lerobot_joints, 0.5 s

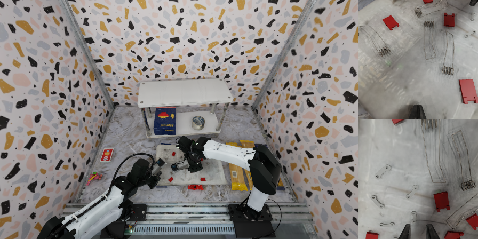R joints 53 103 74 -55 -2 -55, 204 -18 81, 5 10 -99, 95 31 8, 18. L joints -32 43 10 -12 12 12, 179 147 59, 47 -55 -69, -76 -66 1, 0. Camera -127 57 864, 65 -2 -76, -1 -100 1
{"right_j1.pos": 53.5, "right_j2.pos": 103.1, "right_j3.pos": 74.5, "right_j4.pos": -55.3, "right_j5.pos": -1.6, "right_j6.pos": -54.8, "right_grip.pos": 19, "left_j1.pos": -32.2, "left_j2.pos": 43.2, "left_j3.pos": 10.3, "left_j4.pos": -12.5, "left_j5.pos": 11.8, "left_j6.pos": 11.9, "left_grip.pos": 0}

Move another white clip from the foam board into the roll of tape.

{"right_j1.pos": 53.3, "right_j2.pos": 109.7, "right_j3.pos": 72.6, "right_j4.pos": -54.6, "right_j5.pos": -1.9, "right_j6.pos": -55.8, "right_grip.pos": 18, "left_j1.pos": -32.9, "left_j2.pos": 43.3, "left_j3.pos": 10.3, "left_j4.pos": -12.9, "left_j5.pos": 10.8, "left_j6.pos": 11.3, "left_grip.pos": 0}
